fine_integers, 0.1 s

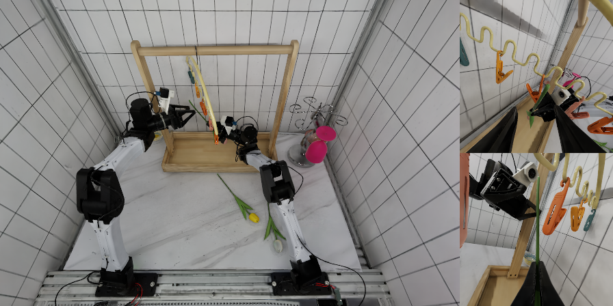R 569 29 242, 25 92 31, 89 -35 31, 4. L 546 103 334, 52 -85 -2, -82 -51 27, 55. Camera -134 -53 879, 64 0 -76, -1 -100 0
56903,2948,24242,-10320,-10947,-18271,371,54591,10261,33442,16610,-6544,14016,5454

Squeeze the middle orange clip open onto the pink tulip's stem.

56638,3016,25621,-10024,-10906,-18620,0,54589,10262,33445,16616,-6538,14007,5394
